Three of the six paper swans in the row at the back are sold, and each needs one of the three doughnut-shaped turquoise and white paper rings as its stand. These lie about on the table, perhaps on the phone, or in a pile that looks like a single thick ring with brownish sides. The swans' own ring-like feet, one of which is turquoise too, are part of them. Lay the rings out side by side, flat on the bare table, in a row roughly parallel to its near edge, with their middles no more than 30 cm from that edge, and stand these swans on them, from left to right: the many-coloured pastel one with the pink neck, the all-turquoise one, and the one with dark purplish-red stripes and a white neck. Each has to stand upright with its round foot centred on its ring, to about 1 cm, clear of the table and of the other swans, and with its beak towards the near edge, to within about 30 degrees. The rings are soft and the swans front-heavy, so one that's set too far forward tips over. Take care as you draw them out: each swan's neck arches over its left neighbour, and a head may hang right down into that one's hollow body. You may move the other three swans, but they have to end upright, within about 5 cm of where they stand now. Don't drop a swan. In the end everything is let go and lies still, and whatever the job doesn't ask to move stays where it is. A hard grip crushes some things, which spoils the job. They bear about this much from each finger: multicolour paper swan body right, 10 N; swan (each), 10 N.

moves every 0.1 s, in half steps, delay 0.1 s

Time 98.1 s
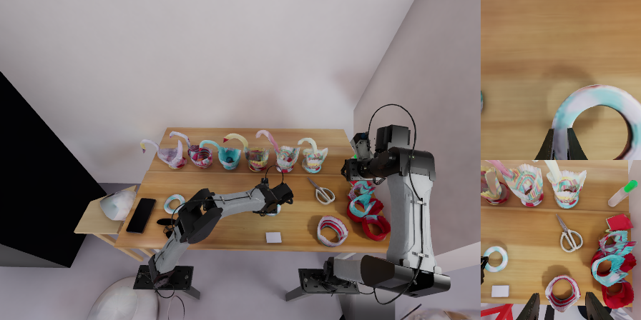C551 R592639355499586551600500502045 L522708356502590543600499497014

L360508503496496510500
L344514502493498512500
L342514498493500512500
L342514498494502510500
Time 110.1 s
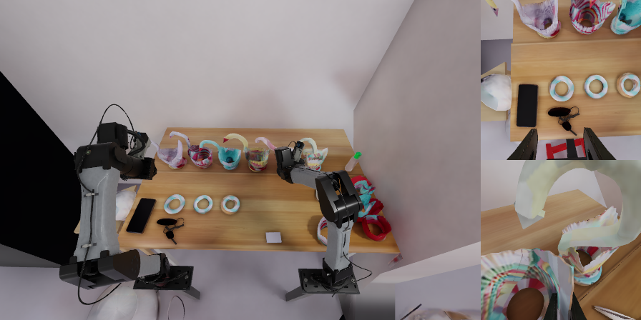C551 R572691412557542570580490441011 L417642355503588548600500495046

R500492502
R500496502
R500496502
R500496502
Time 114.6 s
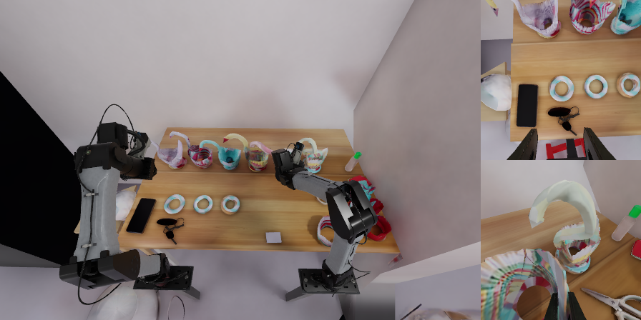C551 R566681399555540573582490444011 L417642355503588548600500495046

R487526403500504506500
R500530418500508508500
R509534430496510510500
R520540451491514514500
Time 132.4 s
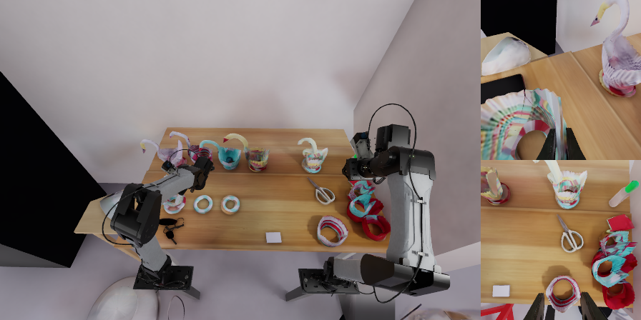C551 R591639355499586551600500502036 L421687375425553540544496589012

L490506500500496508500
L494504500500496506500
L496502500
hold
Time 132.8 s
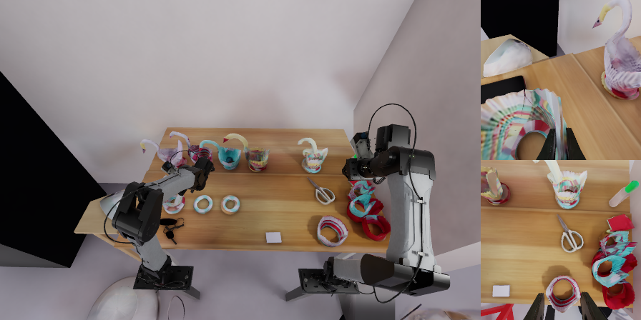C551 R591639355499586551600500502036 L420688375423551538543497590012

hold
hold
hold
hold
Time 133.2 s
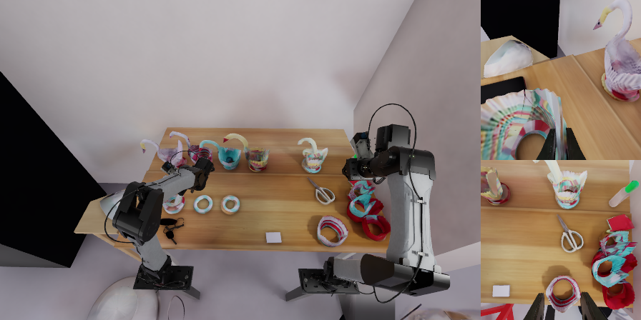C551 R591639355499586551600500502036 L420687375423551538543496590012

L500502500
L498506498498500500500
L498512496
L498518494
L498522494
L498524496
L500520500
L500516500
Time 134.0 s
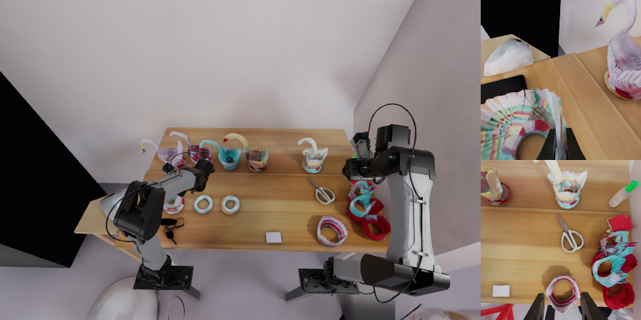C551 R591639355499586551600500502036 L420690375423551538543497590012

L500512500
L500508498
L500506498
L500506498
L500506498
L500506498
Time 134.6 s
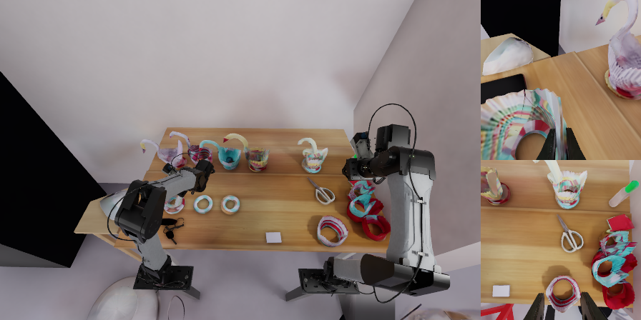C551 R591639355499586551600500502036 L420691375423551538542498590012

L500504498
L500504498
L500504498
hold
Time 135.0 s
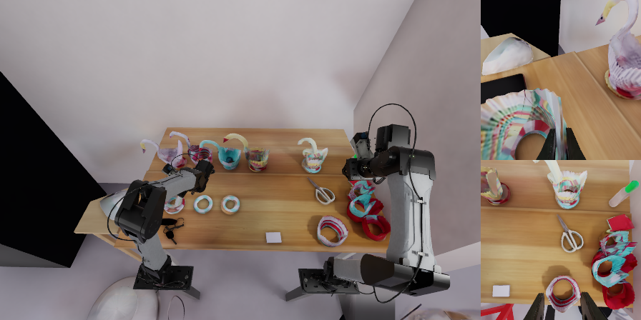C551 R591639355499586551600500502036 L420691375422551538542497591012

hold
hold
L502502500500500500525
L502502500500500500525
L502500500500500500512
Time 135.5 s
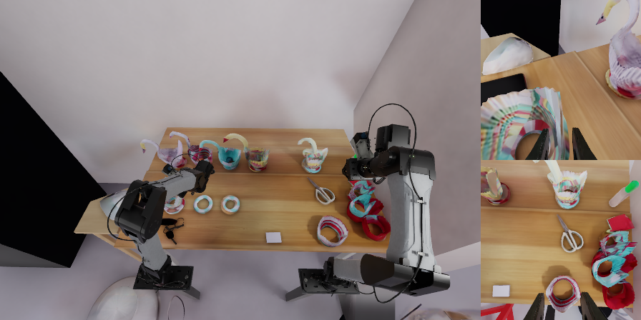C551 R591639355499586551600500502036 L420691375422551538542498591030

hold
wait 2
L512478505506502498500
L522456509510504494500
L526442505512506495500
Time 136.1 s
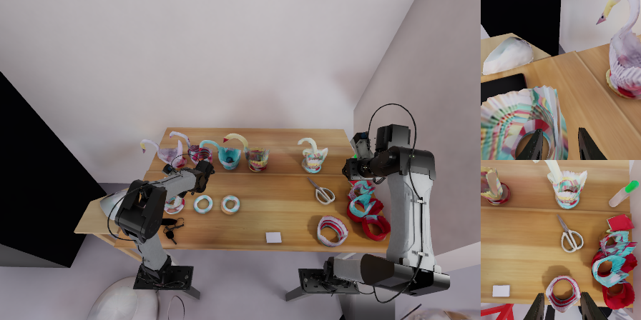C551 R591639355499586551600500502036 L419692374422551537542499591036

L532428504514510493500
L538422496512518493500
L541426486508524492500
L549442482498538494500
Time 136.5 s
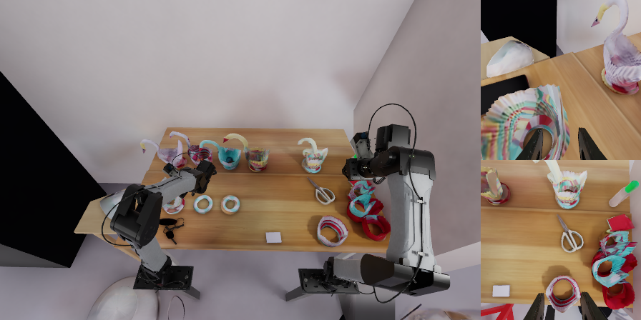C551 R591639355499586551600500502036 L423685372425551542547497588036

L553462477490548496500
L565480491484558497500
L574488508482564499500
L585492532480570501500
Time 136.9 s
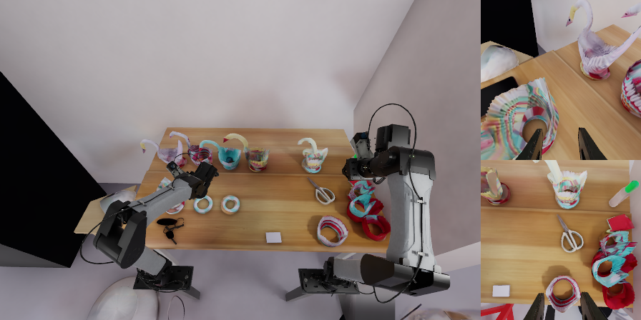C551 R591639355499586551600500502036 L431679371437553557565496576036

L592494549478572503500
L599492563478576505500
L608490575478578505500
L616488590482580505500
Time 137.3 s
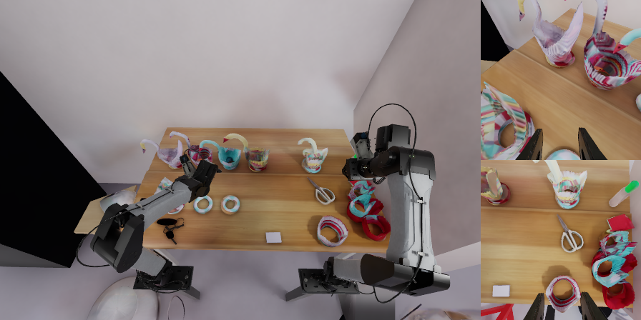C551 R591639355499586551600500502036 L443680379458558570586501551036

L621480598486582503500
L616482594488582503500
L614482592490582502500
L612486586494584502500
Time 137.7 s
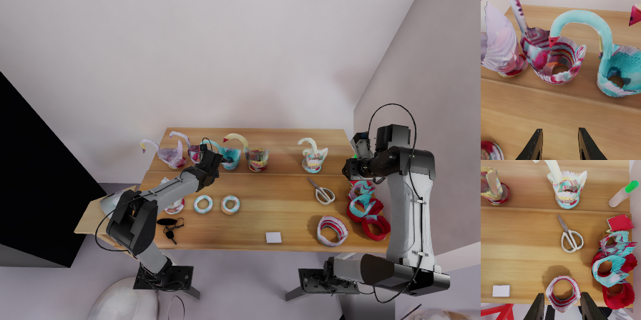C551 R591639355499586551600500502036 L459682392483565574598507517036

L612488580496584500500
L611490573498584500500
L611492571500584500500
L609496567502584498500
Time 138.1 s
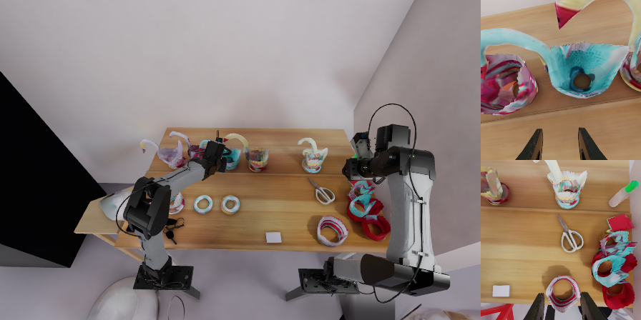C551 R591639355499586551600500502036 L473687404509570571598508480036

L605498561502582498500
L594508543502574498500
L587514530502566498500
L563498517504548496500
